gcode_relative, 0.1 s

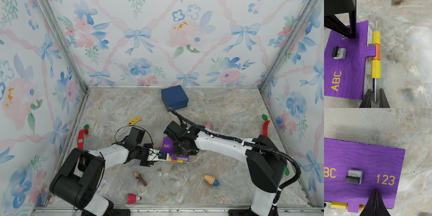R 270 -23 61, 26 2 -96, -1 -100 -2, 0. L 244 80 41, 10 -73 -67, -94 15 -31, 13. Camera -119 70 881, 62 0 -78, 0 -100 0

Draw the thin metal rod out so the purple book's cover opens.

T2 G91 G1 X0.0 Y0.0 Z0.0 A0.0 B0.0 C0.0 S12.0
